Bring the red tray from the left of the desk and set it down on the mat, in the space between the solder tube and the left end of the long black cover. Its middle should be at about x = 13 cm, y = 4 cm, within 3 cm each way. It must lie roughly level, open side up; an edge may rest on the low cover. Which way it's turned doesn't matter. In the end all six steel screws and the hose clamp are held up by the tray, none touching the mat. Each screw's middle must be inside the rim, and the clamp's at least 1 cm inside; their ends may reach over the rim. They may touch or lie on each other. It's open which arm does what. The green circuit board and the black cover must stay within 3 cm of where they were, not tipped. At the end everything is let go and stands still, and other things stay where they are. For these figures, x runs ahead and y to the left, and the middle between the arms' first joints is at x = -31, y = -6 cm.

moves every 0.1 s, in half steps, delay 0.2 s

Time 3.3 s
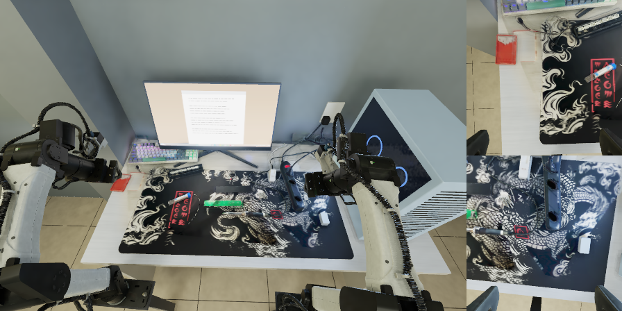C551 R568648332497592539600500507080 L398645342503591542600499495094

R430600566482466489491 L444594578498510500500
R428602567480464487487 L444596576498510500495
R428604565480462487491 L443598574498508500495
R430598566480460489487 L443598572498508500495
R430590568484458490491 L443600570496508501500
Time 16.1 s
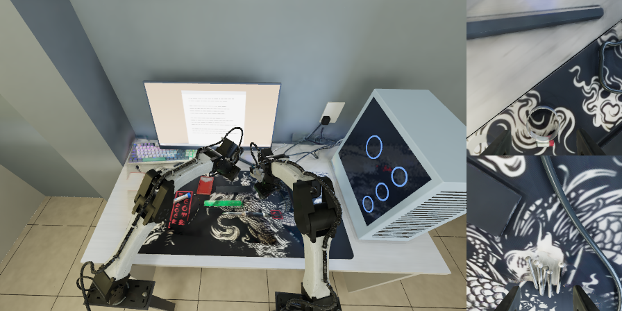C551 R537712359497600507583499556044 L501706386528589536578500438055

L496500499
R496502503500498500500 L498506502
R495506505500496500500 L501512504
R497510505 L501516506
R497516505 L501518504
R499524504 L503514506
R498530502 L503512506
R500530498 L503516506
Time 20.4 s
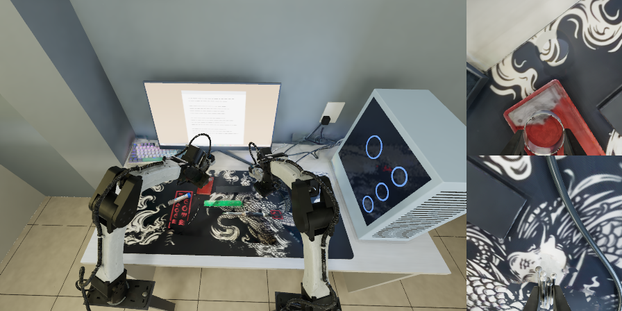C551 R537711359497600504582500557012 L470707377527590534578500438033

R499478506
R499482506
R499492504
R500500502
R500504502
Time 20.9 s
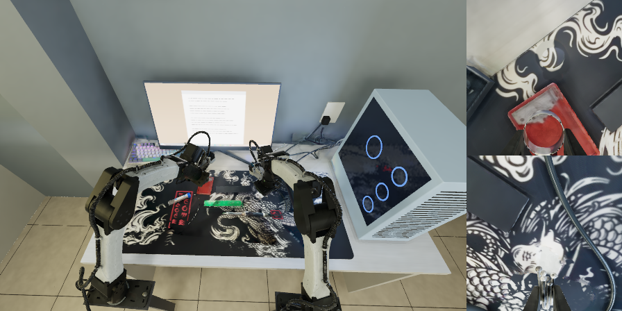C551 R536708360497600506582499557012 L470704377528589536578500438033

R500504502
R500504502
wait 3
R500504500
R500504500
R500504500
R500504500
R500504500
R500504500 L502514498
R500504500 L501530494
R500504500 L501540494
R500504500 L500552490
R500504500 L497552484
L495550485494500503500
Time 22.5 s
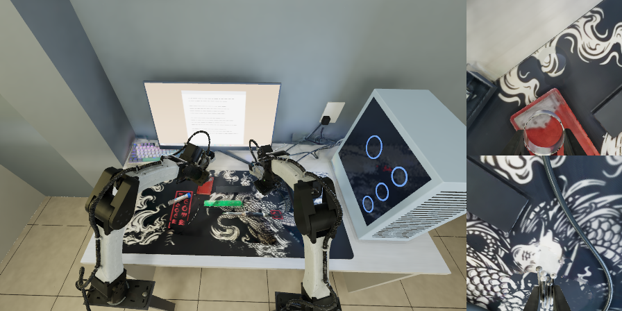C551 R536708360497600507582499557011 L470704378530588538578501438033

L495548483493500505514
L495548481491500506510
L495548481491500506505
L495548481491500506500
L495544481491500506500
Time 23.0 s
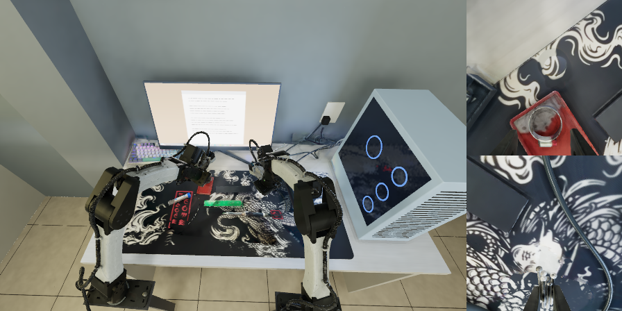C551 R536708360497600507582499557011 L471705379530587539578501438044

L493534485493500505500
L497516494
L498482500
L500460500
R478500502499510504490 L498436500
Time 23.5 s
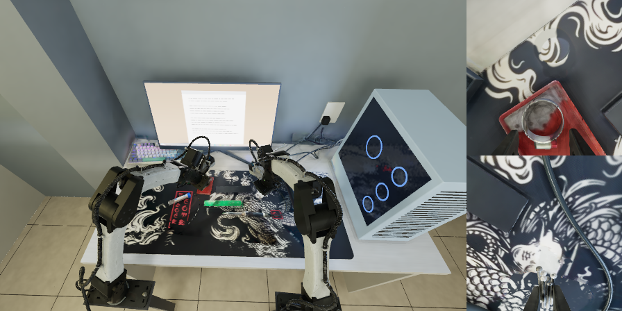C551 R536708360497600507582499557011 L470710377528589536578500438043

R454498504499520506490 L498414500
R422496505498536511490 L477382498502494500500
R403496502496546515490 L456356493504488499500
R403498500494554515490 L414364482504476499505
R410500497493560517490 L377388478502464500505
R418502497491562520490 L350424466498456500506
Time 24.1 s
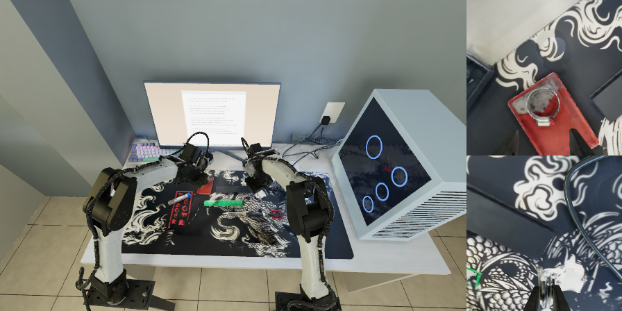C551 R525706363495599511588499547011 L467701375527590534579499439044

R422502497489562520490 L342458449492454503500
R423502499489562522490 L347470444491456506505
R421504499491562522490 L351464448495456505500
R420504497491562522490 L352456452497456505506
R419504501491562522490 L352454452499456504500
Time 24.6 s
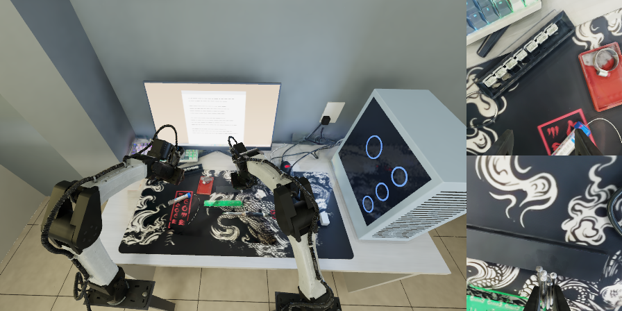C551 R509706365491599514599507516011 L440692371518590540593498463053

R418502508493560521490 L368460453496462503505
R419502512496560523490 L385466452496468503500
R421502511496560523490 L431474461494480503500
R421502511496562523490 L466478467496490503500
R419502514495562521490 L492480475
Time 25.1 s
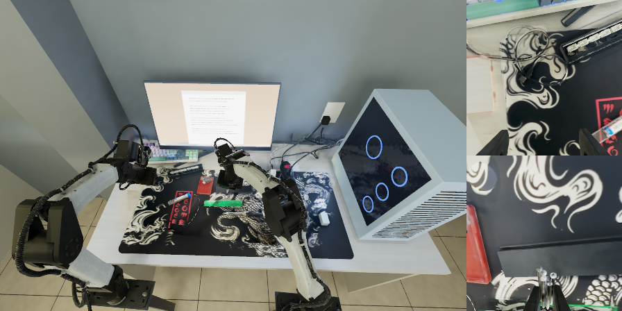C551 R495706365487598516598515486011 L415687366507590543599499487060

R419502515495562521490 L496480478
R421504513497560521490 L496478478
R429506510495560517490 L496478478
R441508510496556513490 L497480482
R451508512496552511490 L498490488
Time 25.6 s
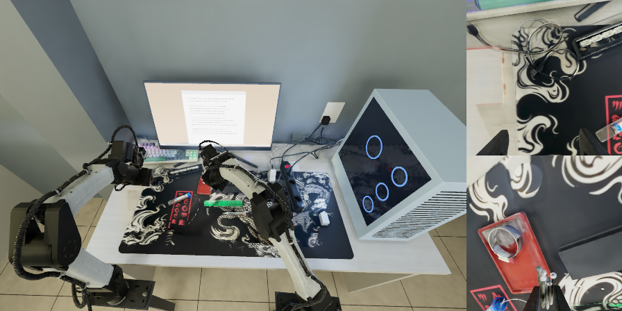C551 R477706368481596521583527452011 L410686364504591542600499492060

R480510503495540505490 L499500494
R502512500494526499490 L499504496
R516512499493516497490
R514510502495510495490
R512510502497508496490
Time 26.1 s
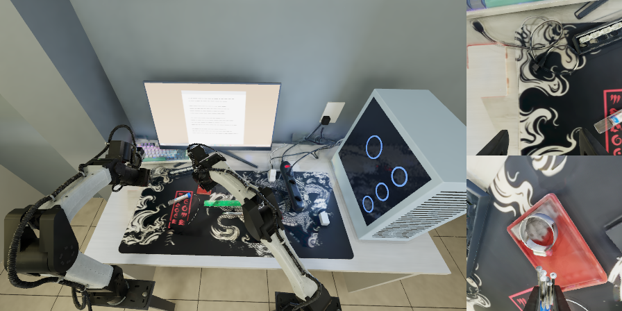C551 R467705369478594526569534436011 L410684362503591542600500492060

R512512500497506496490
R514512500497506496490
R512512496497502494490
R509512494
R505512495
